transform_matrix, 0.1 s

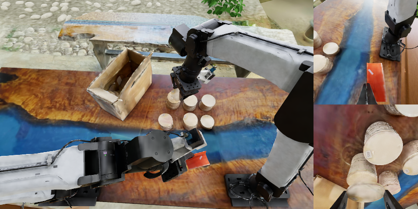R 313 -60 95, -7 17 -98, -93 -36 0, 54. L 76 -68 142, 12 -82 -56, -96 -25 16, 1. Camera 12 27 580, 46 0 -89, 0 -100 1
right matrix: 0.354 -0.933 -0.070 0.313 -0.917 -0.361 0.169 -0.060 -0.183 0.004 -0.983 0.095; gripper: 0.054
left matrix: 0.268 -0.956 0.123 0.076 -0.511 -0.250 -0.822 -0.068 0.817 0.157 -0.556 0.142; gripper: 0.001

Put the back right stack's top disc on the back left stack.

right matrix: 0.354 -0.932 -0.075 0.314 -0.917 -0.362 0.166 -0.056 -0.182 0.010 -0.983 0.086; gripper: 0.043
left matrix: 0.271 -0.954 0.132 0.077 -0.505 -0.257 -0.824 -0.067 0.819 0.157 -0.551 0.143; gripper: 0.000
